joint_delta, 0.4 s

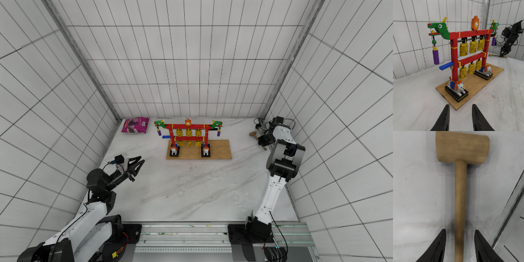R joints -24 135 111 -48 -7 -46, 493 -500 21, 32 -3 -95, 37 -92 15, 35. L joints 10 54 9 43 52 1, 278 213 185, 74 -67 -4, -67 -74 1, 30. Camera -47 -62 794, 64 1 -77, 0 -100 -1

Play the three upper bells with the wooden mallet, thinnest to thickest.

R500501493507499505501 L500500500500500500501
